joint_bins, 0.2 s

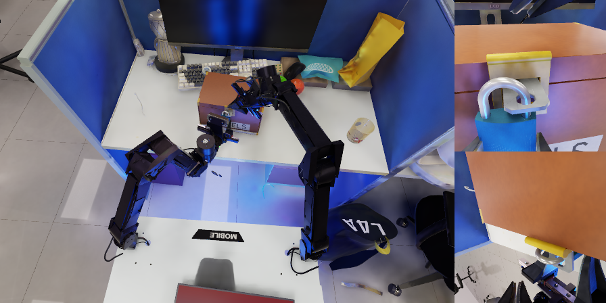R joints 22 120 114 -45 -37 52, 464 -15 194, 23 73 -64, -21 -61 -77, 0. L joints -41 127 56 68 -21 0, 464 6 103, 95 -32 -5, -31 -95 2, 37. Camera -118 -21 908, 48 1 -88, 6 -100 2

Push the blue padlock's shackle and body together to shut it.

128 128 128 128 128 128 0 128 127 128 125 128 128 77
